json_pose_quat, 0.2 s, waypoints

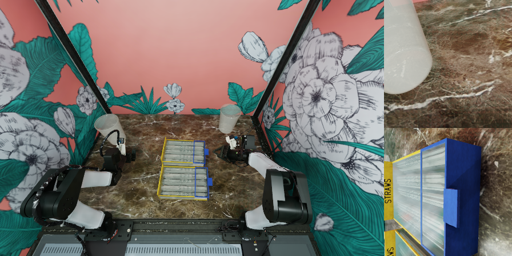R 342 -206 100, 39 74 -56, -4 -59 -81, 46. L 387 334 65, 88 19 -44, 10 -97 -21, 96. Camera -52 -61 799, 64 -1 -77, 0 -100 1
{"right": {"position": [0.342, -0.206, 0.100], "rotation": [0.441, -0.875, 0.106, -0.167], "gripper": 0.046}, "left": {"position": [0.387, 0.334, 0.065], "rotation": [0.118, -0.849, 0.011, -0.514], "gripper": 0.096}}

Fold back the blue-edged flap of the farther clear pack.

{"right": {"position": [0.341, -0.204, 0.103], "rotation": [0.450, -0.872, 0.105, -0.160]}}
